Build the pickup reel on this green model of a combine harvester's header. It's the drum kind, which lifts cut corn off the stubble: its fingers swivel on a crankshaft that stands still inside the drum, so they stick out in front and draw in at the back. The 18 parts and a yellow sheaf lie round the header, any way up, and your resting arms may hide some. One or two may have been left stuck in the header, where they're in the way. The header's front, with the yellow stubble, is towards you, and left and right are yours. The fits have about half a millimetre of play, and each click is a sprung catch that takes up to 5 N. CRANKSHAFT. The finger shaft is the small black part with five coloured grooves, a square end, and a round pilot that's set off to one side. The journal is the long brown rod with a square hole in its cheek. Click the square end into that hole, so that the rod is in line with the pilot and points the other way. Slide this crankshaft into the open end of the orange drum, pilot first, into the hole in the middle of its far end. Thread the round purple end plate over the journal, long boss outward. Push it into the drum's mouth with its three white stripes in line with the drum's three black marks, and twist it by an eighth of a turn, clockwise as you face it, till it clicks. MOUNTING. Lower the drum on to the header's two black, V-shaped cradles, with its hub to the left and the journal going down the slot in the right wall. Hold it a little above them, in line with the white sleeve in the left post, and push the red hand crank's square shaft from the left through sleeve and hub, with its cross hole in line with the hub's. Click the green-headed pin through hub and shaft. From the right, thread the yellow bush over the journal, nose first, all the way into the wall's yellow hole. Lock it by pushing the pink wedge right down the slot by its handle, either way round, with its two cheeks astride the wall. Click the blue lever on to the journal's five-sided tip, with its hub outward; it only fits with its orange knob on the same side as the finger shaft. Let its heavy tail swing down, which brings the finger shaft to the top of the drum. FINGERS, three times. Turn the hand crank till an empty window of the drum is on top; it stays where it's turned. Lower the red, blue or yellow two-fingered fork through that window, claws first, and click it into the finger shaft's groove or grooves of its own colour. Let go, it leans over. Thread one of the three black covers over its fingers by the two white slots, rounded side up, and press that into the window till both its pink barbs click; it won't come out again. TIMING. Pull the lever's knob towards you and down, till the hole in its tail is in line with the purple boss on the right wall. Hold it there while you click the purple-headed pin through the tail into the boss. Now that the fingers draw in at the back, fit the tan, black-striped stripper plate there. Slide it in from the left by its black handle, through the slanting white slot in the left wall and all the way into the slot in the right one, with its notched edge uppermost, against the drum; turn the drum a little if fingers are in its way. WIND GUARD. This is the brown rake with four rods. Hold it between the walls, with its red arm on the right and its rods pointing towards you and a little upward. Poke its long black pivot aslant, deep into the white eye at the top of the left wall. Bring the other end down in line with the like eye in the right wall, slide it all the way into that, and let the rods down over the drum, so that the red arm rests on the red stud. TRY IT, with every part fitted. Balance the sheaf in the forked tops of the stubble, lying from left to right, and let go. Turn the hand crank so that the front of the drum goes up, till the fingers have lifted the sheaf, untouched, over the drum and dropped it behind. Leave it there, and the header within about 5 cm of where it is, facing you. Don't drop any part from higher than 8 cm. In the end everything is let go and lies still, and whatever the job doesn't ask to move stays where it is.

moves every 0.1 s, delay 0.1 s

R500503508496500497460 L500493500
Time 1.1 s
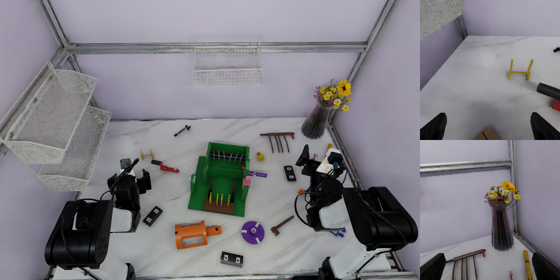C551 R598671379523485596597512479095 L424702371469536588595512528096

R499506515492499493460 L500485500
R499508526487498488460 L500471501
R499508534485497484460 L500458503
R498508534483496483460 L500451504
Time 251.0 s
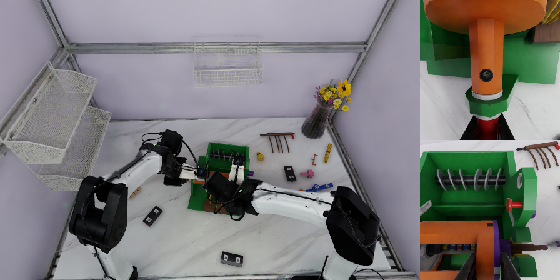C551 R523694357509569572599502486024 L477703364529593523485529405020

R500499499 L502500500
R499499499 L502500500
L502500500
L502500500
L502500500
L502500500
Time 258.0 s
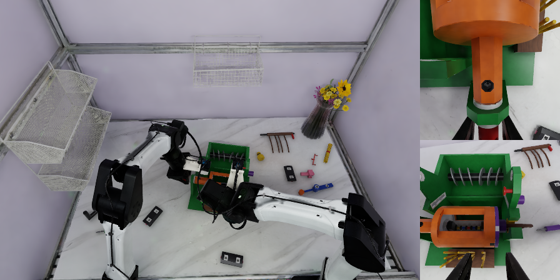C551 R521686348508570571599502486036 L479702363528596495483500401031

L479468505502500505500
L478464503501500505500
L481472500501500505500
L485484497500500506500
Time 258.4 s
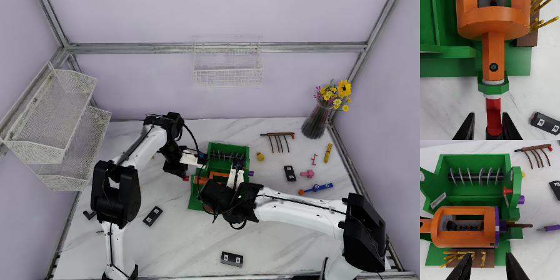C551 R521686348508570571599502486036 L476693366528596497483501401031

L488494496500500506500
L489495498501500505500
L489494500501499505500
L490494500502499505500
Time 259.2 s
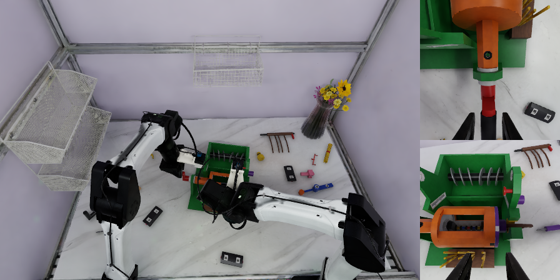C551 R521686348508570571599502486036 L473693364523597495484499401031

L500494500
L501496500
L501498500
hold
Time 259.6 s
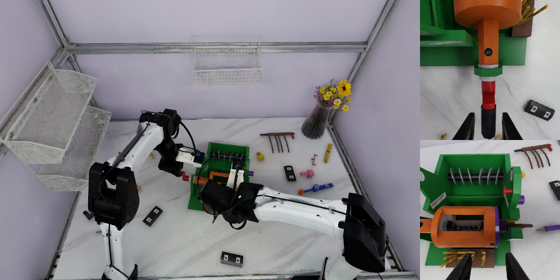C551 R521686348508570571599502486036 L473691364523597497484501401031

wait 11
R505495504498499500508 L496496501501499501500
R509491509496498500508 L490490502502499502500
R517481516493495500505 L479480503504497504500
R522472519490491501500 L469470503506495506500
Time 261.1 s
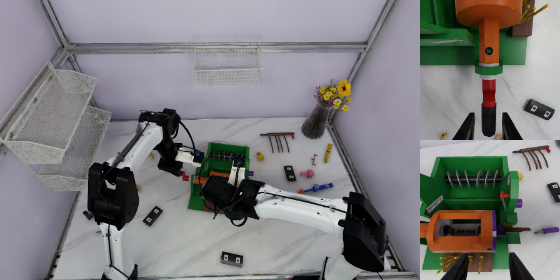C551 R523685351510571570599500485043 L471690365523597498485501401031

R530459519489486502500 L457460500508493509500
R533451518490482503500 L449453496509493511500
R534451514492478503500 L444453490508492514500
R533455511493475502500 L441456485507491515500
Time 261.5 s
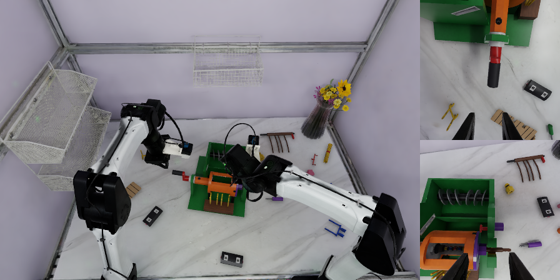C551 R534674361505575565599502490043 L460678366518598508492509401031

R524475512495474501500 L444471479504491516500
R514491516497475501500 L447484476501492515500
R505502518499477501500 L452493476500492515500
R497514522501480502500 L458508476497494513500
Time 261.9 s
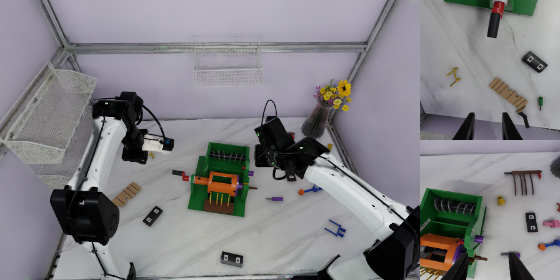C551 R546665368495578562600503505043 L444667361505599516501516401031

R494525524502483503500 L463519477496494512500
R492535527502485503500 L466524479496495512500
R489527521502488503500 L476518489498497509500
R490525520504490504500 L479518492500497509500
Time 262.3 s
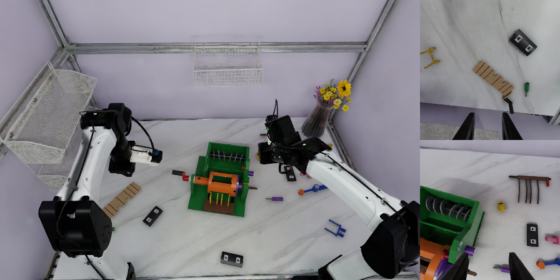C551 R549673376489579560599502515043 L434672352495599509507510401031

R492524521505491504500 L479521490500497508500
R496532523505492504500 L477528484499496508500
R496527519504493504500 L481520489499497507500
R497527517505492504500 L482520489500498508500
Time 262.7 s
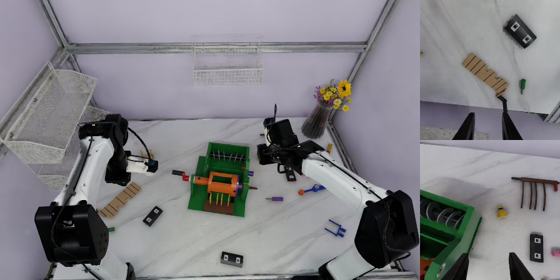C551 R551684383488578561598501519043 L429680346490599506510507401031

R498525517506492504500 L482522487500498508500
R502532519506492504500 L479529479498497508500
R500526514505493504500 L482521485499497507500
R499524511505492504500 L483521486499498507500
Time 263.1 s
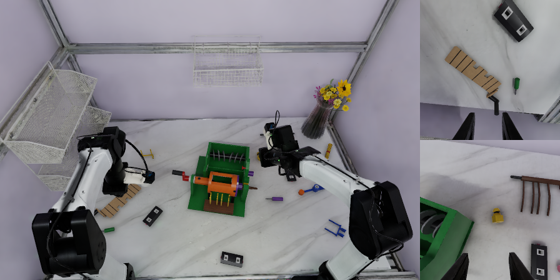C551 R555695387486577562598501521043 L425688340486599503513504401031

R499520511507492504500 L483524483499498508500
R502524512507492504500 L482530475498497508500
R504529509506492503500 L481531472497497508500
R502526507505492503500 L483528475498497508500
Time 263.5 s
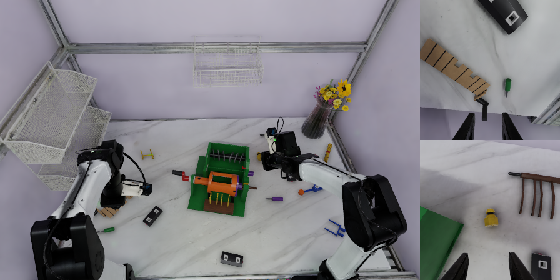C551 R559703390484575564597500524043 L422696332483598499516502401031

R498516505506492503500 L485521482499498508500
R494510508506493503500 L487518486499499507500
R491508508505493504500 L488516489500499506500
R491509507504494504500 L489515488499499506500
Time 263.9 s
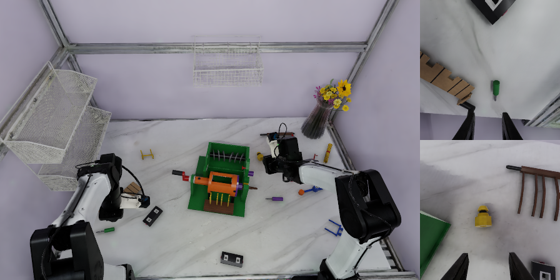C551 R560708392483574565596499526043 L420702326479598497518501402031

R491509505503495504500 L490514490499499505500
R491506505503495503500 L491512494499500505500
R490505504502495503500 L491512496499500504500
R490504503502496503500 L492511496499500504500
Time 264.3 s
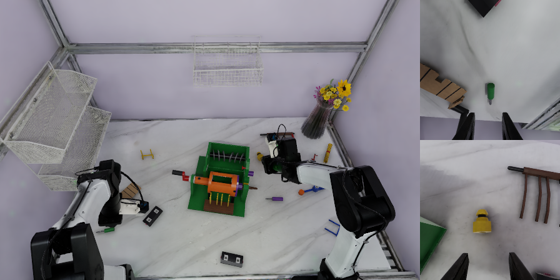C551 R560711394482573566596499528043 L418706324478597497519501402031

R490501502502496504500 L492511496499500504500
R490497502502496504500 L492512496498500504500
R491496502502496504500 L493512496498500504500
R491497501502496504500 L493509496498500503500
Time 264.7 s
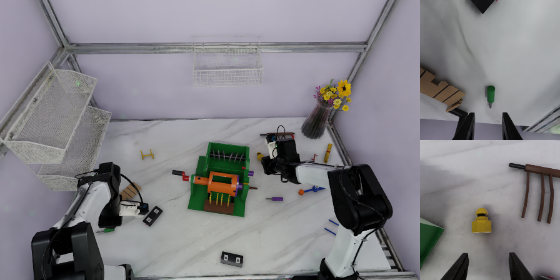C551 R560713394482573566596499528043 L417708324477597498519502402031

R491496502502496504500 L494508496498501503500
R492497501502496503500 L495506496497501503500
R494498500501497502500 L496506495497501503500
R497500500 L496505495497500503500
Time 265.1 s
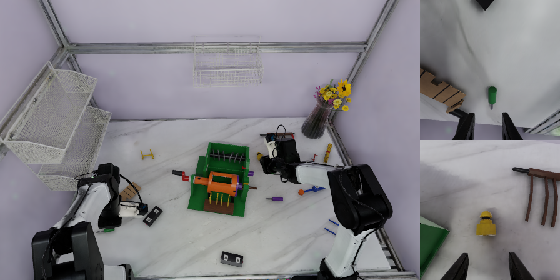C551 R558711395478571566595501530043 L417709324477597498519503402031

R498501499 L496506495497500503500
L497505495497500502500
R500502499 L498504497
R501502499 L498502499
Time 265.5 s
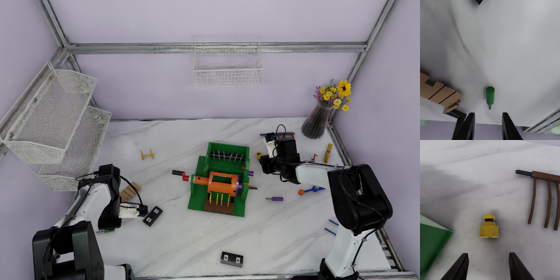C551 R557711395477571566595502531043 L416710323475597496519501402031

R501502499
R501501499
R501502499
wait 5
L498508499500501501500
L496514497
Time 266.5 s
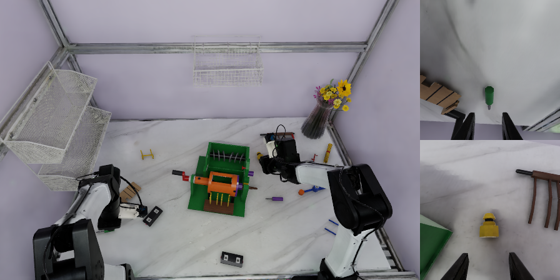C551 R557711395477571566595502531043 L416710323475597496519501402031

L496514497
L495514500
L495512503
L495512503
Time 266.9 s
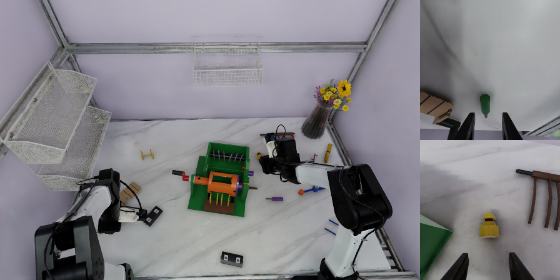C551 R557711395477571566595502531043 L415715321475597495519499402031

L496510502
L496508503
L497508502
L497507501
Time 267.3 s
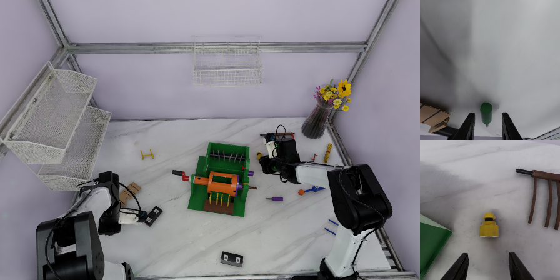C551 R557712395477571566595502531043 L414718321474597495518500402031

L497507501
L497507501
L498505501
L499503500
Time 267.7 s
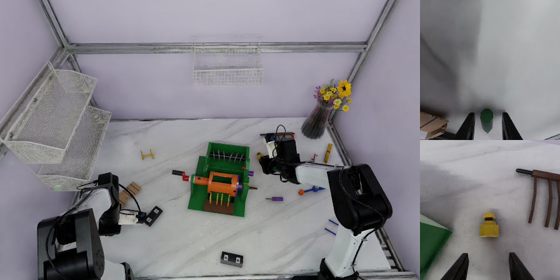C551 R557712395477571566595502531043 L413721321474597495518500402031

hold
hold
hold
hold
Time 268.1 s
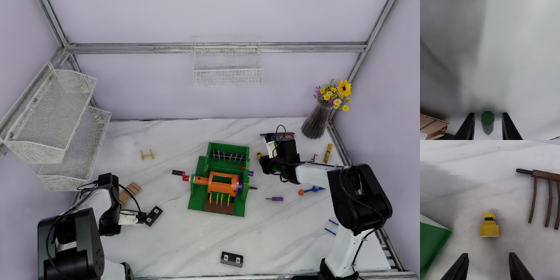C551 R557712395477571566595502531043 L413721322474597496518501402031

L500500500500500501468
L500500500500500501468
L500500499500500501488
L500500499500500500488
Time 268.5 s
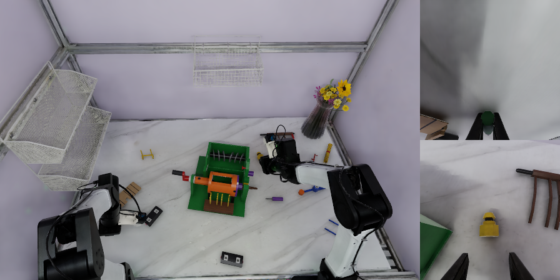C551 R557712395477571566595502531043 L413721322474596496518501402012

L500500499500500500488
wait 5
R506494501499497497500 L501493500
R512488502498493493500 L501486500
R520477503496488489500 L503476504502499500490
R523463505497483487500 L505467511505498499490
R523453501497479487500 L510466526512495497490
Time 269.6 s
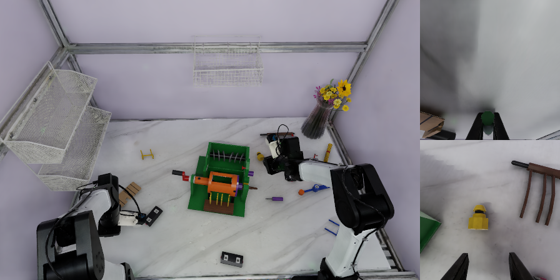C551 R564711395480577561593494537043 L413717321474596496518501402012

R523450493497476487500 L517471535516493494490
R513459489497480491500 L516481528514493494490
R511461484497480492500 L519482531515492492490
R511461480496479493500 L521479536518491490490
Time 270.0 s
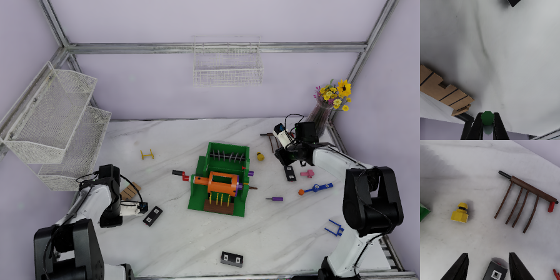C551 R573701395480581555584486552043 L416712328476597505523511403012

R510462482497481494500 L519478537518492491490
R513454481499481495500 L521475540520492490490
R512452477499480496500 L523474541521491489490
R508455476499481497500 L523473540520492489490
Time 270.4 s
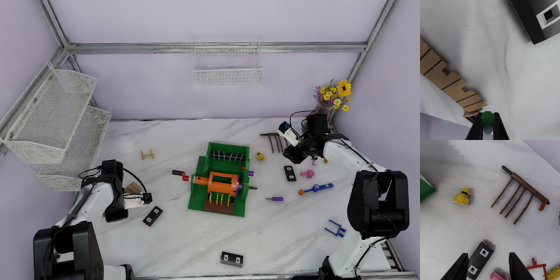C551 R579693391477585547573483566043 L421709335481597515530520407012

R508453472499481497500 L525470541521492487490
R506453468499481498500 L526468542521493486490
R505454467499481499500 L526468541520493486490
R505453465500481500500 L528465540520494485490
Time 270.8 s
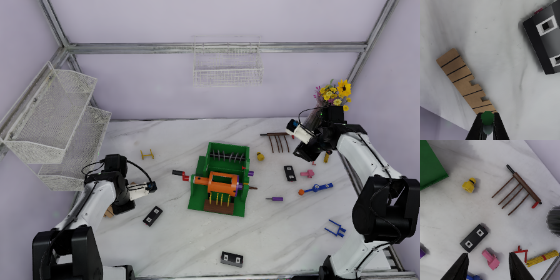C551 R584683386474587542562481576043 L428704343489596527538529412012

R503453462500481500500 L529463539520494485490
R501454460500481500500 L530462538520495484490
R500449454501479501500 L535455541521495481490
R499445447501478502500 L540449543523495478490
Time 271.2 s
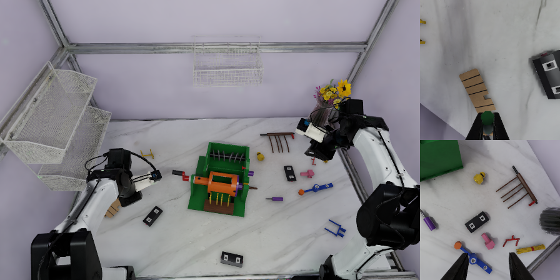C551 R588674379471588538551480584043 L434700349496593537544534417012

R496449448501480503500 L542446541523495477490
R491456452501482503500 L543445537522496477490
R487467459501485504500 L537450532519497479490
R487473465500488504500 L537449530517498479490
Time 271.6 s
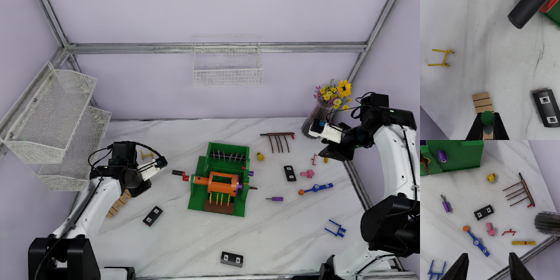C551 R591661367466587534535478591043 L445690358511585551555538425012

R489475470501490504500 L538447528517499478490
R490475474502492504500 L536448526517499479490
R489476476502493504500 L539447524517500478490
R489476478502494504500 L541446523517501476490
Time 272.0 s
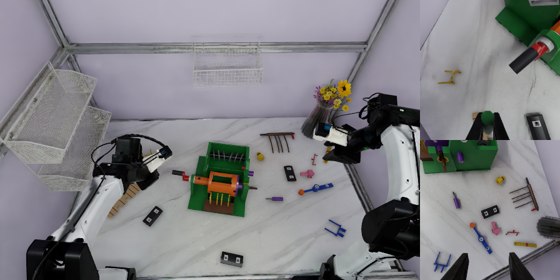C551 R591658362463587531529479593043 L454683362522579558562534430012

R489478481502495504500 L538448522516502478490
R490480484502496504500 L541447522516503476490
R490483486502497504500 L545446521516504474490
R490484487502498504500 L538451518515504478490
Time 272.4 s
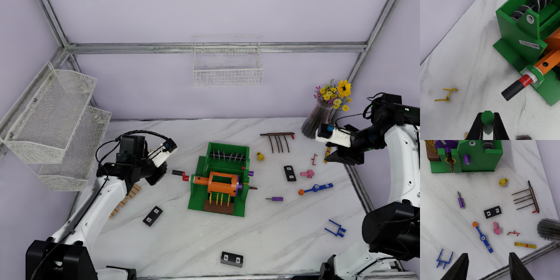C551 R591656360462587530526479594043 L464677365535569563567528431012

R490485489502499504500 L541458516514505476490
R490485489502499504500 L544466515513506475490
R492486491502499503500 L547480511512507474490
R494490494 L547490508510508474490
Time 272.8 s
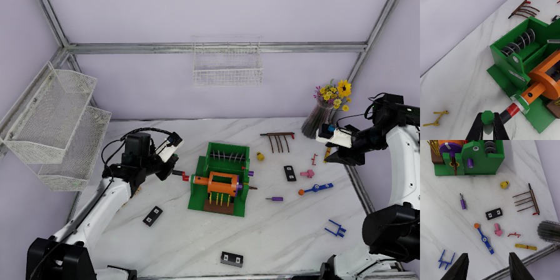C551 R589653358460586531526478594043 L475673367550557566569520431012

R497497497 L542497505509508475490
L539496503510509476490
R501503501 L530486504511507481490
R501503501 L527481502511507482490
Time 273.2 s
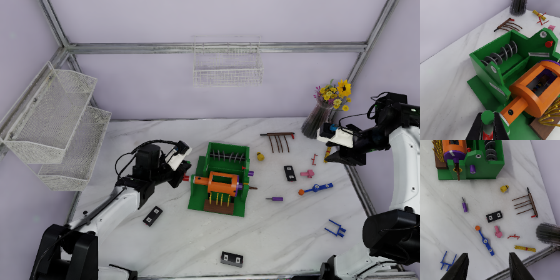C551 R588651357458585532526478594043 L483681365560549563568508428012

R501503501 L524478500511507483490
R501503501 L523483497510507484490
R501503501 L519484498508506488490
R501502501 L517484500508506490490
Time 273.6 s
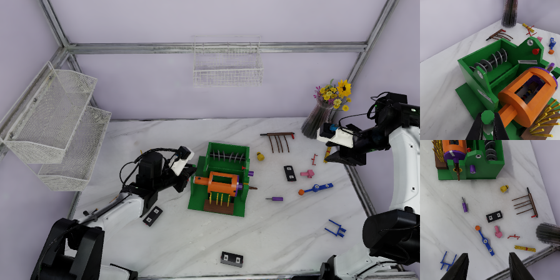C551 R588651357458585532526478594043 L488683363568540562567503425012

R501502501 L514482501509505491490
R501502501 L513486500508505491490
R501502501 L512489499507505492490
R501502501 L511489501507504493490
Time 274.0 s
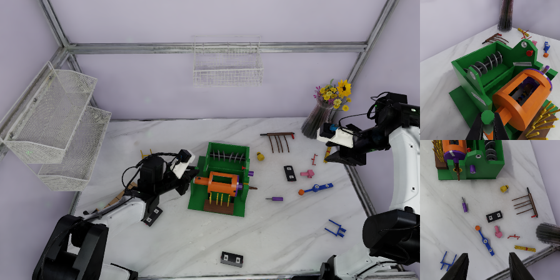C551 R588651357458585532526478594043 L490685362571536561565501424012

R501502501 L510488503507504494490
R501502501 L509489503507504495490
R501502501 L508488503506503495490
R501502500 L507488503505503496490
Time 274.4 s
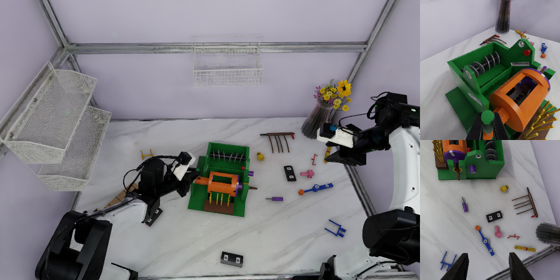C551 R588651357458585532526478594043 L491685362572533560564500423012

L507488504505502496490
L507489504505502497490
L506489504505502497490
L506489504505502497490
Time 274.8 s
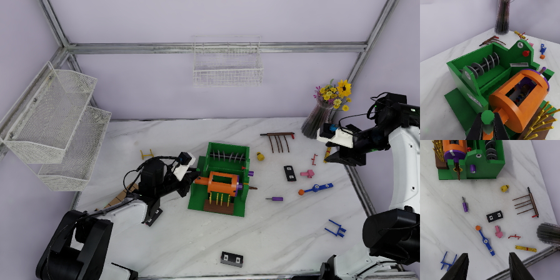C551 R588652357458585531526478594043 L491685362573532560564500423012

L505489503504502497490
L504489502503502498490
L503490501503501498490
L503492502
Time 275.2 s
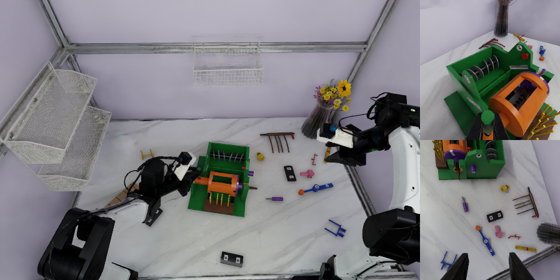C551 R588652357458585531526478594043 L492685362574530560563501422012

L502493502
L501495502
L500497502
L500498501
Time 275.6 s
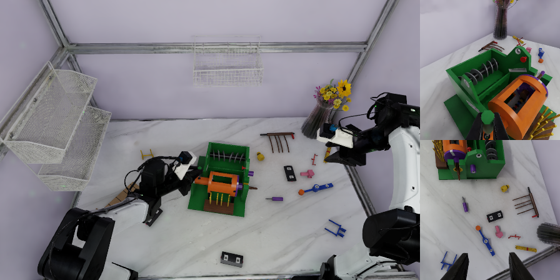C551 R588652357458585531526478594043 L492683362574528560563502422012

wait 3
L499503499
L499506498
L498508498
L498511497501500501490
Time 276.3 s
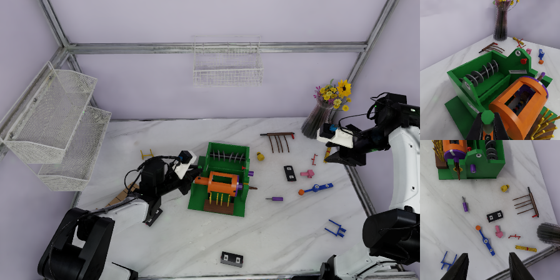C551 R588652357458585531526478594043 L493682363575527561563503422012

L498514496
L497516495
L497515495
L497514496
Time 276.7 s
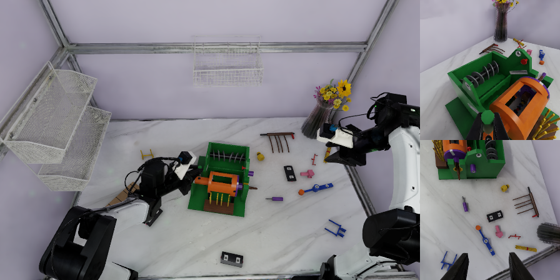C551 R588652357458585531526478594043 L492683363575526561563503422012

L497515496
L498513496499500502490
L498512497500500501490
L498510497
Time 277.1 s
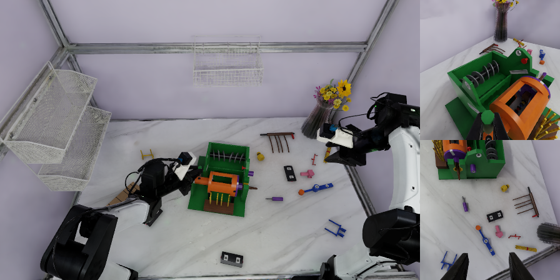C551 R588652357458585531526478594043 L493683363575525561563504422012

L497511496
L497511495
L497512495
L497512496
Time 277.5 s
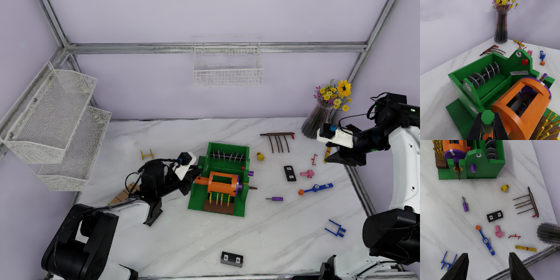C551 R588652357458585531526478594043 L493683363575524562563505422012

L498510497
L498506498
L499502499
L499502499
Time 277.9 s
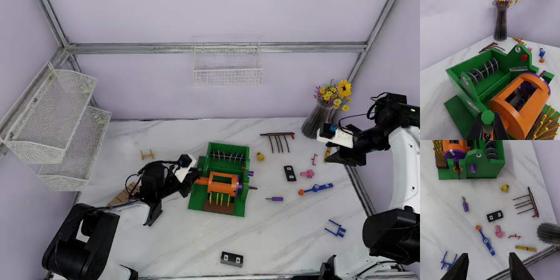C551 R588652357458585531526478594043 L492685362575525561562504422012

L500502499
L500502499
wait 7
L497501500
L494500501500499501490
L496504500499500501490
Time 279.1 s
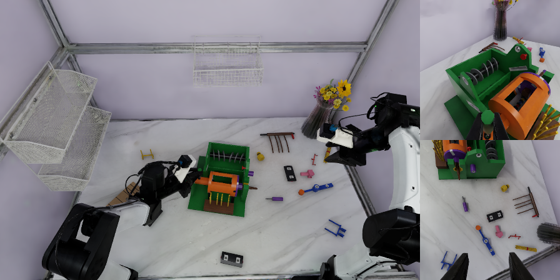C551 R588652357458585531526478594043 L492686362575526561562505422012

L499506499
L500504499
L500505499499500500490
L501507500
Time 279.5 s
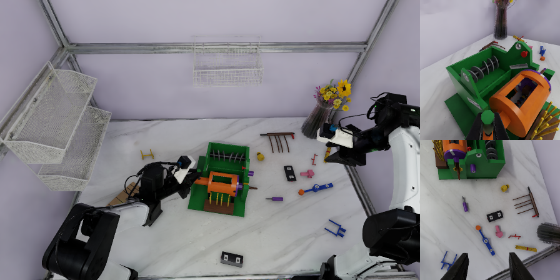C551 R588652357458585531526478594043 L491686362575526561562505422012

L501508500
L500510500
L499509500
L500508500
